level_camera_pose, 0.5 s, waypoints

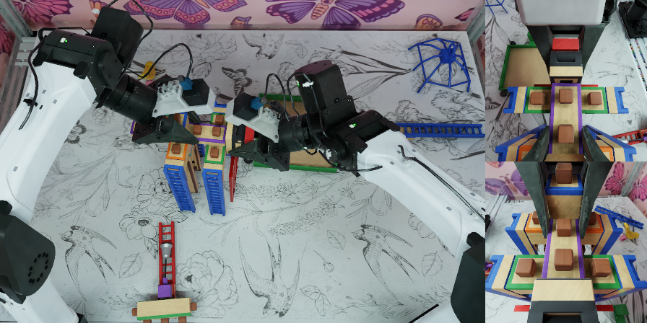R -12 659 322, -86 50 9, 10 1 99, 31. L -84 626 330, 70 71 -8, -11 0 -99, 31. Camera 866, 0 92 40, 100 0 0
R497665330414550509510501599031 L479657332570571492489500401031

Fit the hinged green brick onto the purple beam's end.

R497664330414550508510500600055 L479657333570571492489500401000
